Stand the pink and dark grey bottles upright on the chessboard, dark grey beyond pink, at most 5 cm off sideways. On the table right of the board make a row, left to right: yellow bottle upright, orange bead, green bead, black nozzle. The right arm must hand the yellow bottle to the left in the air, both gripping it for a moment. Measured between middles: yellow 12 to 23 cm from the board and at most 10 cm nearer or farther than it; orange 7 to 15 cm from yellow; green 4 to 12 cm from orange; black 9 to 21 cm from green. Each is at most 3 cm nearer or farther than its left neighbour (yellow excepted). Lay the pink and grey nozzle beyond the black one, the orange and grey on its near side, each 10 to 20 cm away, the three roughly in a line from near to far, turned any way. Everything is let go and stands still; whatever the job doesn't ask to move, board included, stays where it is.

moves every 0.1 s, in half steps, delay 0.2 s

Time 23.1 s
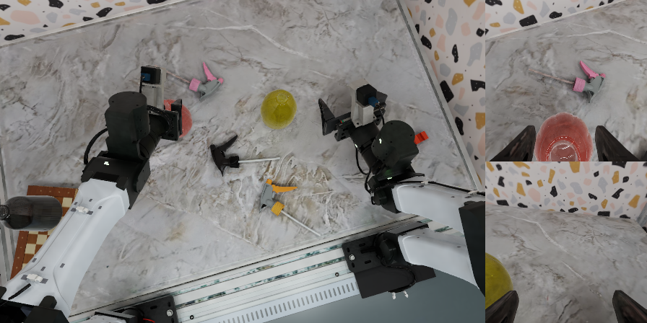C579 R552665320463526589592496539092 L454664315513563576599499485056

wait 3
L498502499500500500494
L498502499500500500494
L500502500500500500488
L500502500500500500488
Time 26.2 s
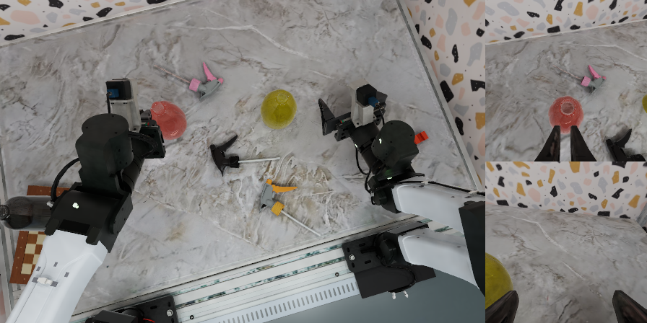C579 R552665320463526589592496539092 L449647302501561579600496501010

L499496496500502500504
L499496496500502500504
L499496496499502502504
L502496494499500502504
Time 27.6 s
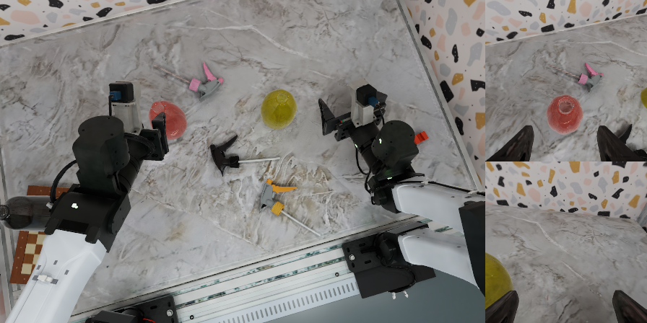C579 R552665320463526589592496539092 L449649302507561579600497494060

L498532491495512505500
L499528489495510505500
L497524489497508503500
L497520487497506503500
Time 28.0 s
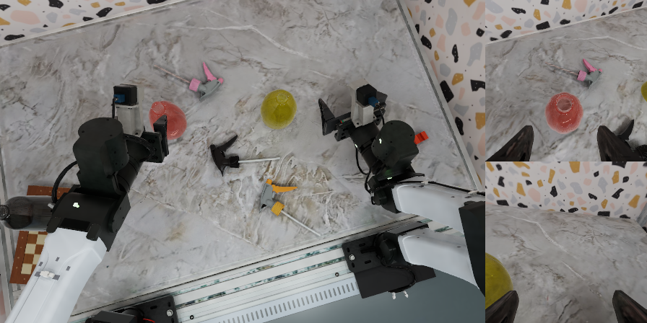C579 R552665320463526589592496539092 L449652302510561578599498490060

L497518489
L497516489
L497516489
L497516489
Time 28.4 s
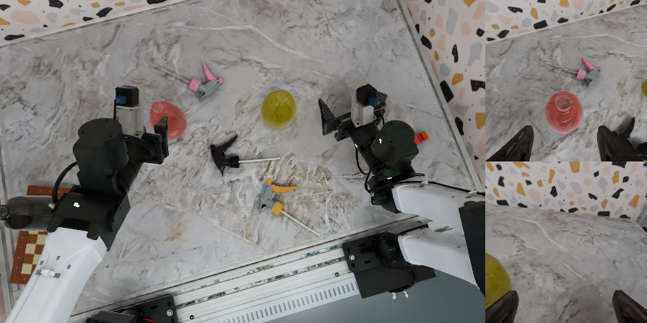C579 R552665320463526589592496539092 L449653301511561578599498488060

L497516489
L495518488
L495516488
L497518489
L495518488
L495518488
L495518488
L495518488
L495518488
L497514489
L500506494
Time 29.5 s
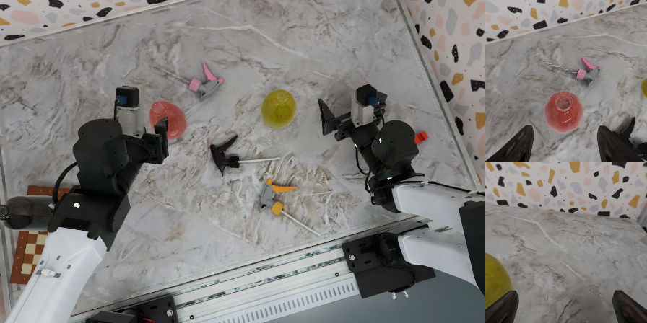C579 R552665320463526589592496539092 L449653301511562578599498487060

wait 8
L501496498
L501496498
L501496498
L501496498
L500504515
L502512532
L504522547
L505526557
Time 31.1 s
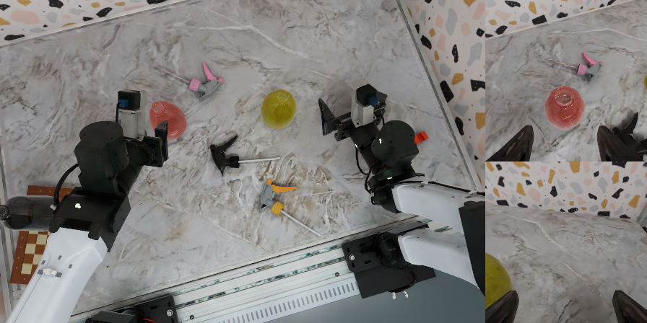C579 R552665320463526589592496539092 L449655300511563577599499487060

L502514552
L503502551507498498500
L502496546509498498500
L503498544507498498500
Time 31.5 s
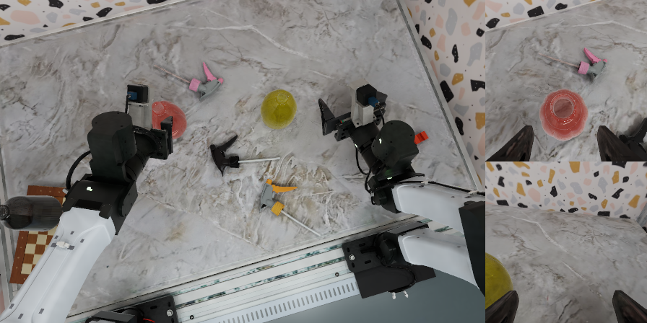C579 R552665320463526589592496539092 L450662305511565575599499486060

L502502538
L502500532
L500500531
L500502531
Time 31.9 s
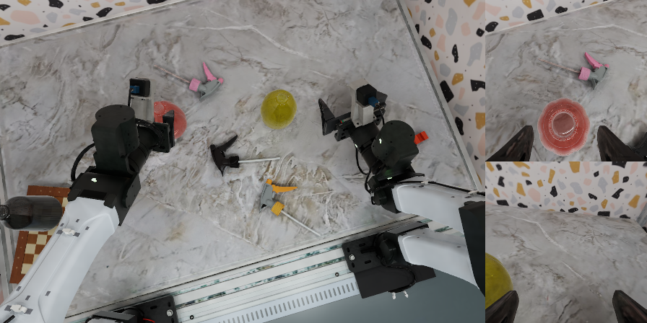C579 R552665320463526589592496539092 L450663309511564576599499486060

L501502533
L502504532
L501500527
L500496523
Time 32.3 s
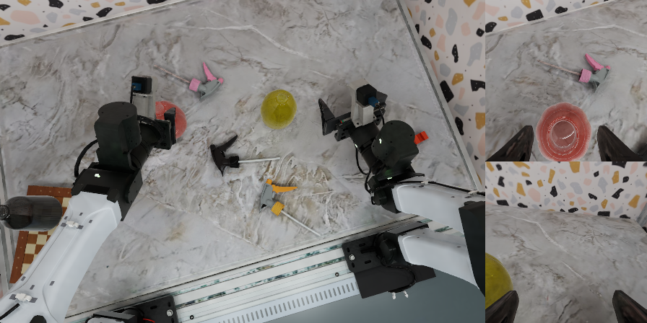C579 R552665320463526589592496539092 L450664311511564576599499486060

L499494520
L499494520
L498496516
L499498512
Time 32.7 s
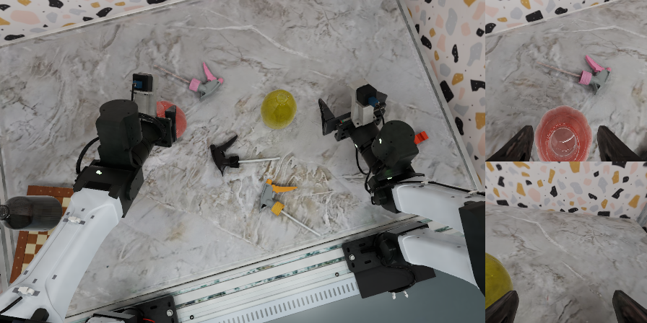C579 R552665320463526589592496539092 L451664312511564576599499486060

L499498512
L499498512
L499498510
L499500510
L499502510
L499502510
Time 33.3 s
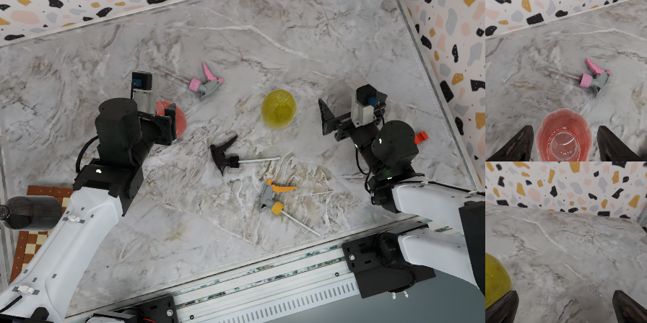C579 R552665320463526589592496539092 L451664313511563577599499486060

L499502510
L499500510
L499500510
L498500508
L498500506
L498500506
L498500506
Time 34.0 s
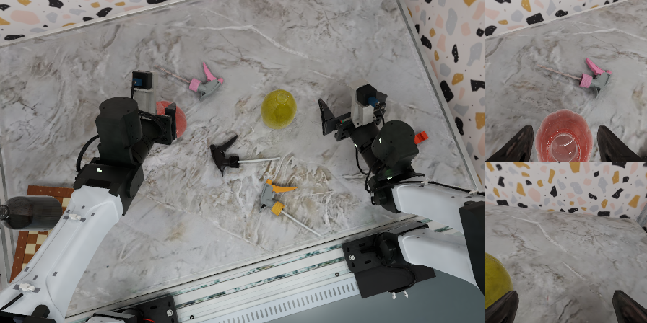C579 R552665320463526589592496539092 L451664313511563577599499486060

L498500506
L498500506
L498500506
L499498504
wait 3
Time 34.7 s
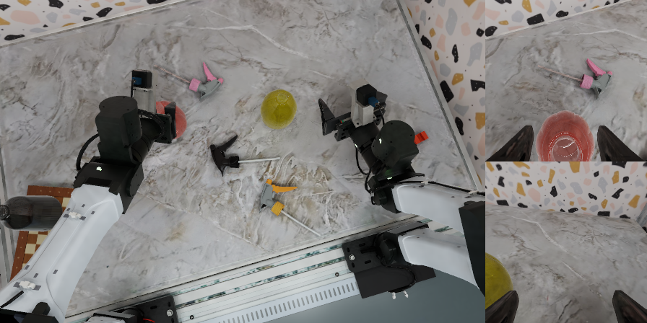C579 R552665320463526589592496539092 L450664314511563577599499487060

L501498502500500500494
L502500501500500500494
L500500500500500500488
L501502498500500500488
L501504498500500500488
L501502498500500500488
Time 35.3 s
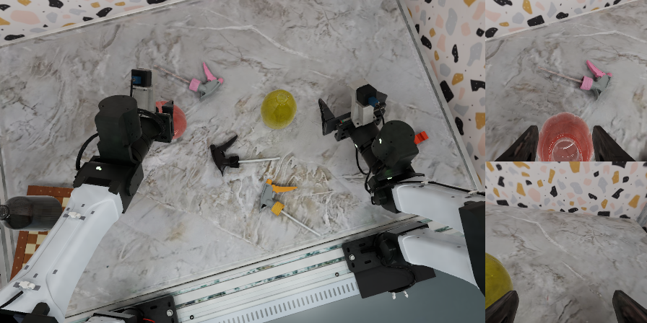C579 R552665320463526589592496539092 L450664314511562577599499487048

L501504498498500499488
L501504498498500501488
L501504498498500501488
L501506498498500501488
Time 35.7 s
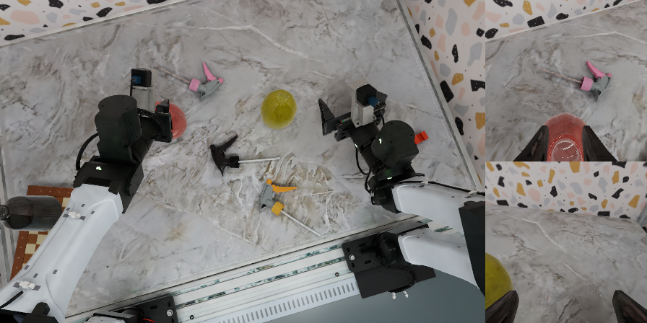C579 R552665320463526589592496539092 L450663314511562578599499487031

L501504496498500501488
L499504496498500501488
L499504496498500501494
L499504496498500501494
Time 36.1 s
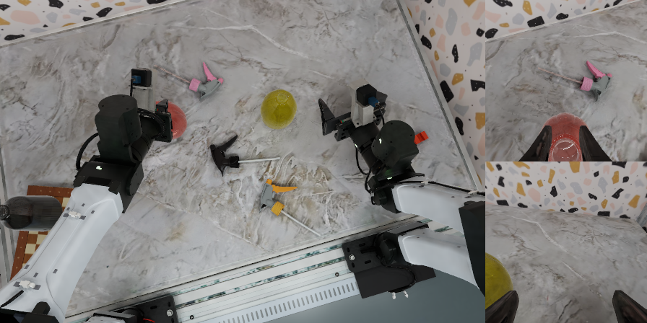C579 R552665320463526589592496539092 L450663314511562578599499487027

L499480496498500501494
L501458496498500501504
L493426473500492500500
L483402448500484500500
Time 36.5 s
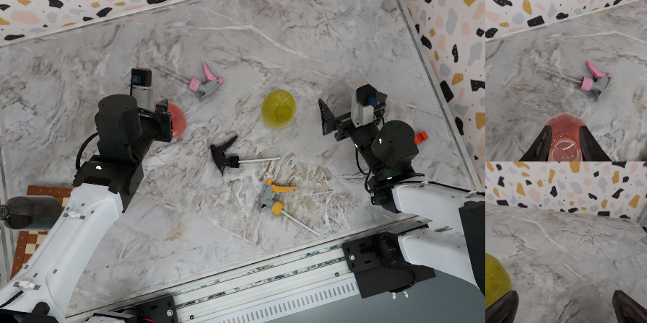C579 R552665320463526589592496539092 L450663315511563577599499487027

L472414418500478500500
L465434408501472502500
L465472399497468503500
L474512419491476504500
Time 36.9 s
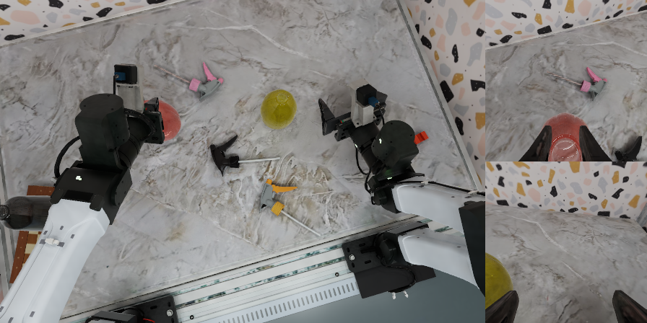C579 R552665320463526589592496539092 L448649309507560579600497493027

L467522421489474503500
L458514418491470504500
L451506404495466503500
L464498426497474503500
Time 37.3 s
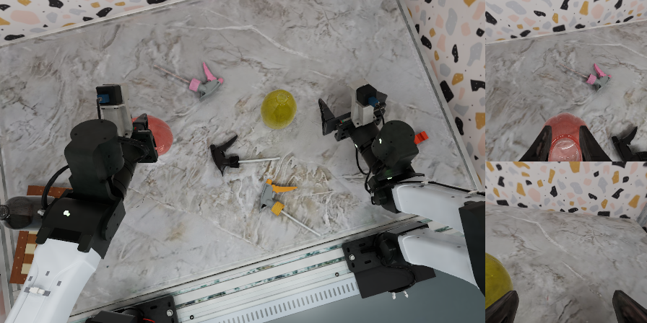C579 R552665320463526589592496539092 L444647298498561579600497505027

L458500426497474503500
L452510425495472505500
L442516408493466504500
L453512427495472505500
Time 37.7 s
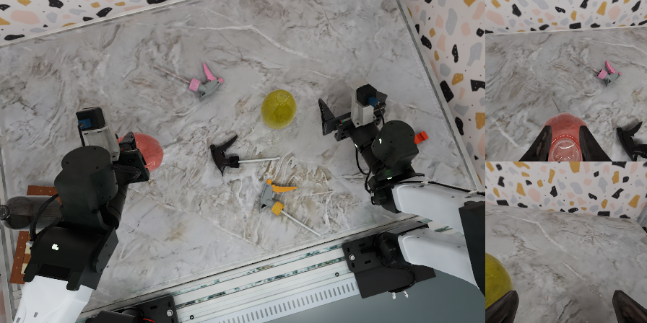C579 R552665320463526589592496539092 L439645288489561579599497517027

L449510428495472505500
L444516425493470504500
L433520410493466504500
L445516427492472506500
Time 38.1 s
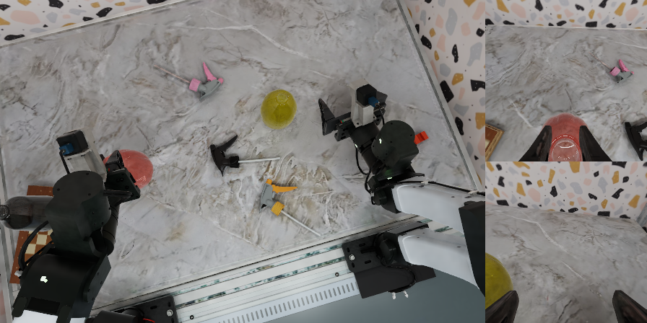C579 R552665320463526589592496539092 L434644279480561577596496528027

L443518427492470506500
L439522426490468506500
L428524412492464506500
L443518427492472506500
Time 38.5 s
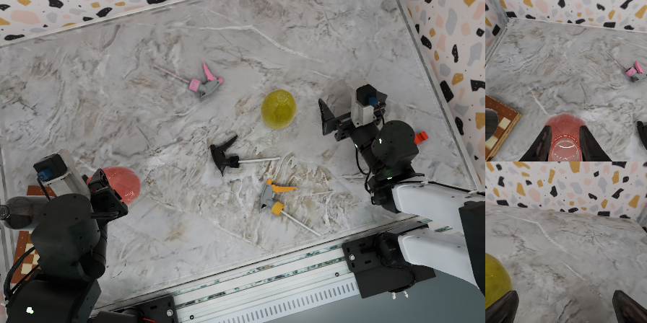C579 R552665320463526589592496539092 L427644270471561574592496540027

L443518427492472506500
L439522426490470506500
L430524415491466504500
L446522432491474504500
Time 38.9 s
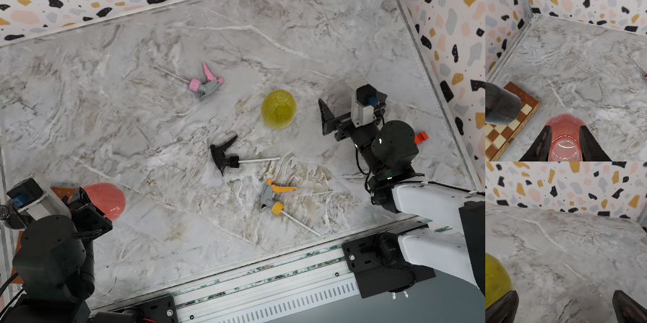C579 R552665320463526589592496539092 L418643261461561569585495552027

L448520432491476504500
L444522431489474503500
L433524420489470503500
L456526439487482503500
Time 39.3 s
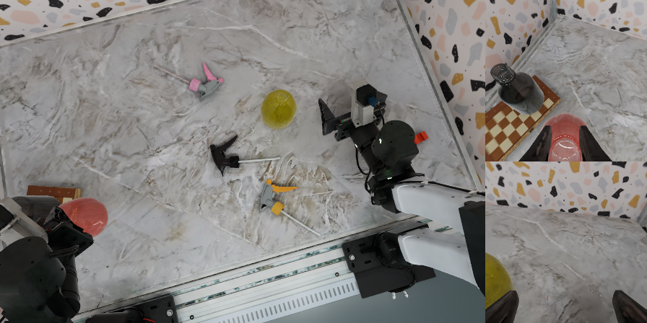C579 R552665320463526589592496539092 L409642252451560564576494564027

L459524445489486501500
L454524448489486501500
L438526440489478501500
L462522457491488502500
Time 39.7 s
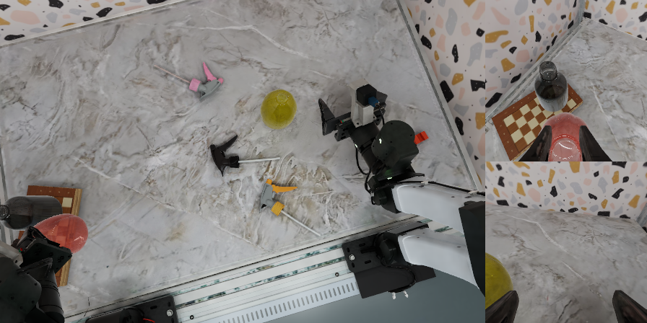C579 R552665320463526589592496539092 L399642243441559555566495575027

L461518467494492500500
L453516469496492501500
L441518464496486501500
L447528473496490501500
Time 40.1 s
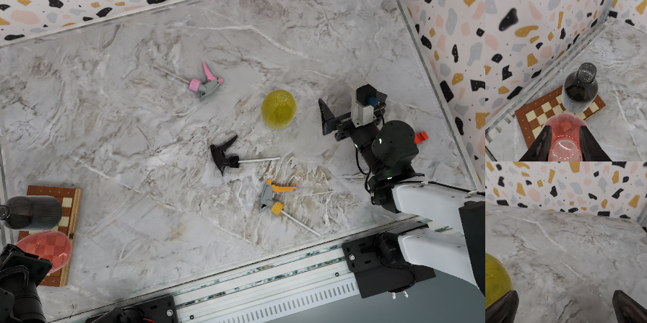C579 R552665320463526589592496539092 L390644234435561545555497583027

L458532487496496501500
L472528495
L480530499499502504500
L488530505501504504500
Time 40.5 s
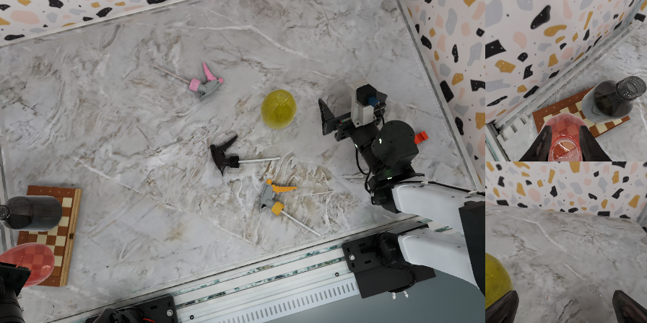C579 R552665320463526589592496539092 L381647229431563537545498589027

L493534504
L493530502
L493520502
L496520501
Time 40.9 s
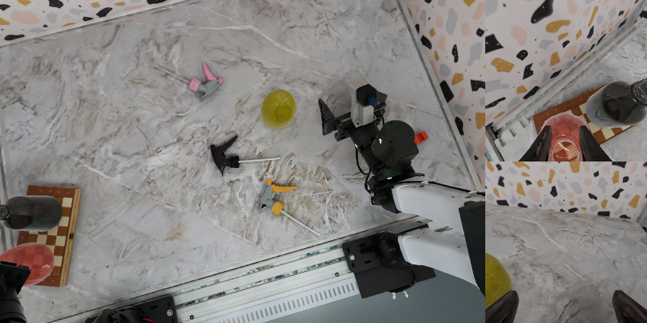C579 R552665320463526589592496539092 L378651229431563537545498589027

L498522501
L498526501
L498526501
L498524501
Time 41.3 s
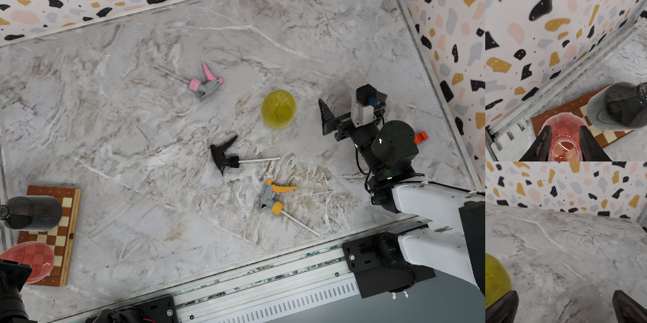C579 R552665320463526589592496539092 L377653229431562537546497589027

L500518500
L501512498
L501510498
L503510497
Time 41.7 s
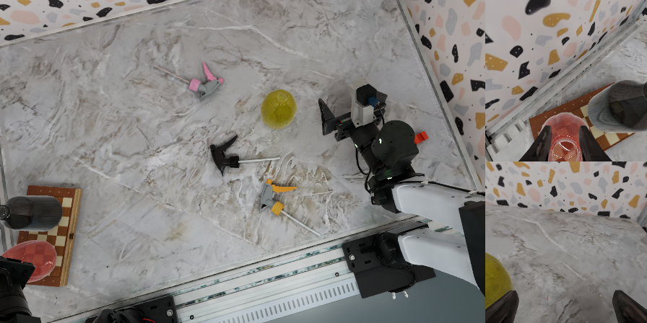C579 R552665320463526589592496539092 L377655229431562537546497589027

L503512497
L503512497
L503514497
L503512497
L503512495
L505512497
L505512497
L505514497
L505514497
L505514497
L505514497
L505514497
L503510497
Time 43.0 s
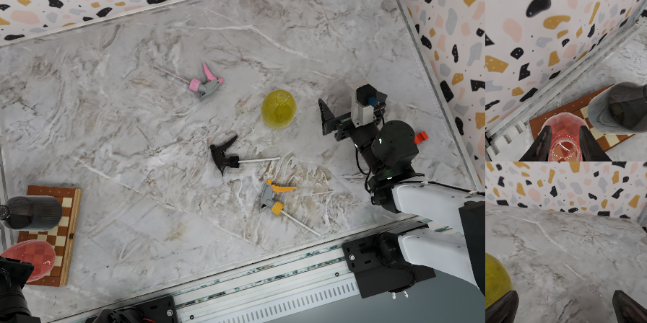C579 R552665320463526589592496539092 L377655230431561538546497589027

L501506496
L503508497
L503508497
L503508497
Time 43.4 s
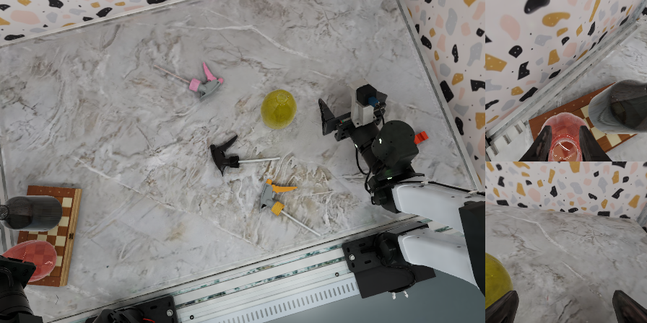C579 R552665320463526589592496539092 L377656230431561538546498589027

L503508497
L503508497
L503508497
L503508497
L503508497
L503508497
L503508497
L505508497
L503508497497498497531
L505508497499498498531
L505506497499498498519
hold
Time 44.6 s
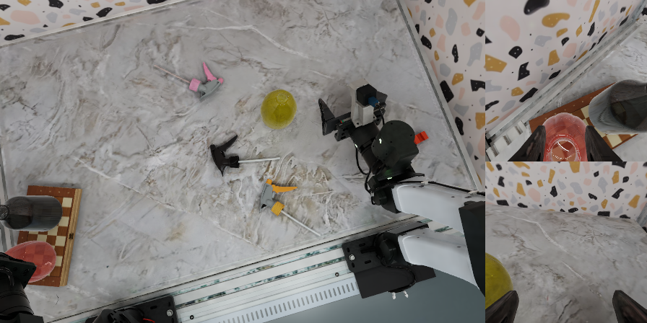C579 R552665320463526589592496539092 L377657229431561538547498588047

L498494499
L498492501
R487492488498492499500 L507472496
R474482474498482501500 L515450492
R457470459496472501500 L529424491501504502500
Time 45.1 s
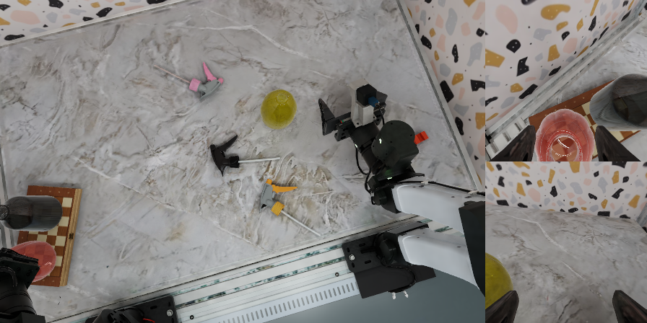C579 R552665320463526589592496539092 L377658229432563537547499588056

R445470450491464502500 L535398495505508505500
R438484444486460498500 L541402494503510503500
R433490441482456497500 L548428507502520501500
R430486438482454497500 L551450518501530498500
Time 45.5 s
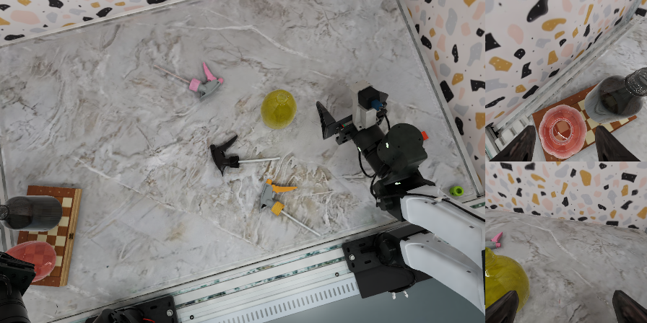C579 R548657316453523585587497549092 L381648228431561539549499587056

R436486444484458498500 L546470521501530498500
R429498456484460498500 L547470531502538499500
R420516466484460498500 L549464542508546502500
R427530485486470498500 L552460551509552505500
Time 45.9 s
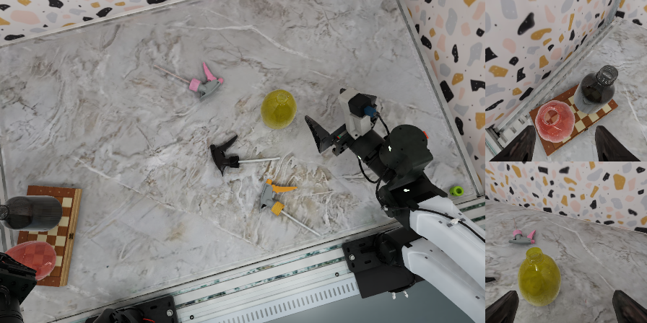C579 R540653309438526574576499565092 L387642230437562547558499581056

R444532501492482498500 L556458554511556505500
R467512508499492502500 L557456557513558506500
R478486511507494504500 L557456557513558506500
R487470511511498507500 L559456559513560506500
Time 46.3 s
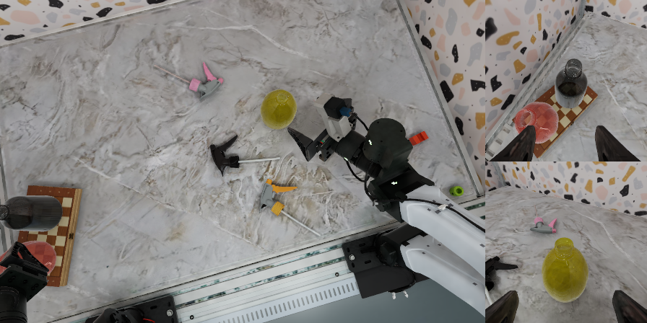C579 R530660307429535562567504574092 L394641236449561560575497566056

R489472510509498505500 L558456561513560506500
R490478508507498504500 L558456561513560506500
R490482506505498503500 L559452559514560508500
R490482506505498503500 L557450559516560509500
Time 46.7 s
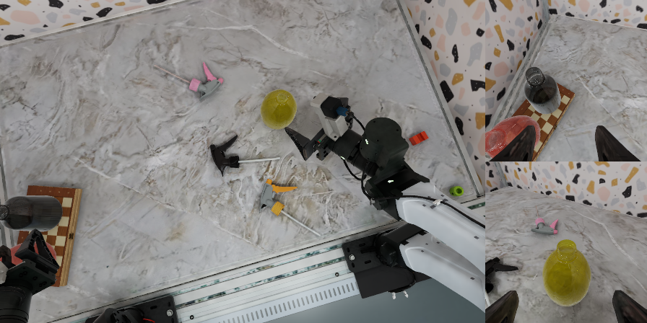C579 R529660307429533562566504575092 L401640243467560573590495544056

R490482506505498503500 L557446559518560509500
R492484506 L557446559519560507500
R492484506 L557446559519560507500
R492486506 L555446556519558507500
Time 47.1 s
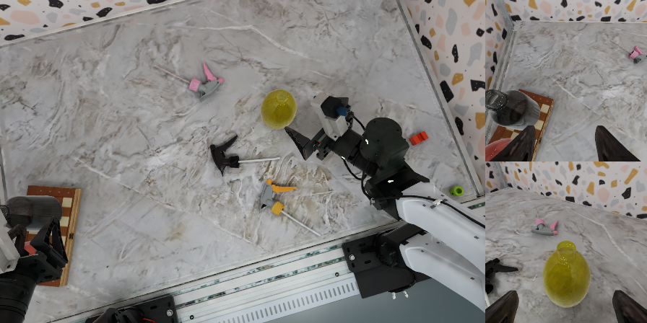C579 R529659307429533562566504575092 L409639250488559580598495518056

R493486504 L551448549521552508500
R493486504 L543448541519544507500
R493486504 L536452535519538507500
R493488504 L532452529517532507500
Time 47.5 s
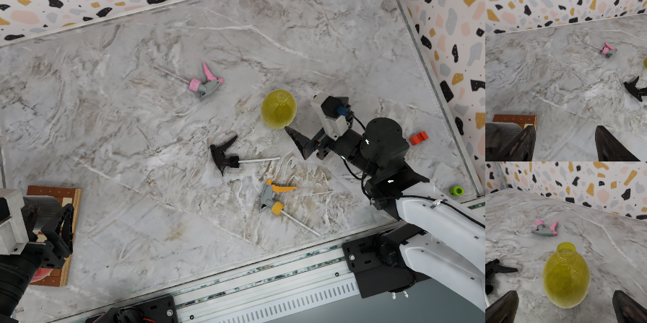C579 R529659307429532562566503575092 L416637257509557581600494493056

R493488504 L530454527517528505500
R493486504 L527458524515526504500
R493486504 L523458521514522504500
R493488504 L521458520514522504500
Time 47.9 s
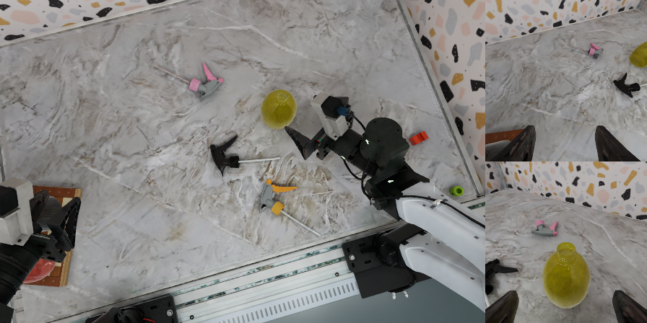C579 R529659307429532562566503575092 L419636261519555581598495480056

R493488504 L523460521514522504500
R493488504 L521464516512518501500
R493488504 L517466513510514501500
R493488504 L514464510510510501500
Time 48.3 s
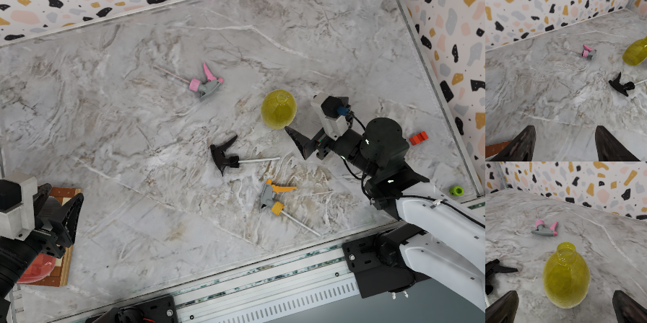C579 R529659307429532562566503575092 L421635263525554580596496473056

R493488504 L512464509510508501500
R493490502 L512468507510508501500
R494494500 L511468507510508501500
R496498499 L511468507510508501500
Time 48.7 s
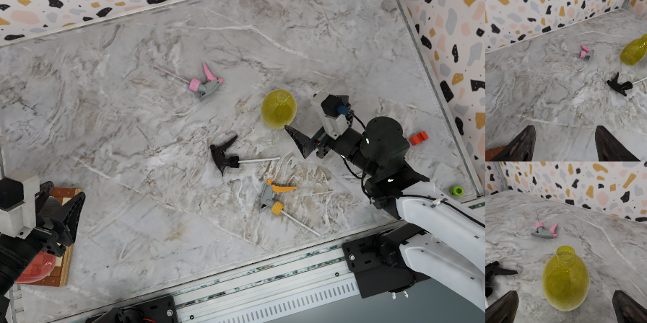C579 R529658308428531563566503575092 L421635264527554580596497471056

R496500499 L511468507510508501500
R496500499 L511468507508506500500
R496500499 L509470506508506500500
R496498499 L509470506508506500500
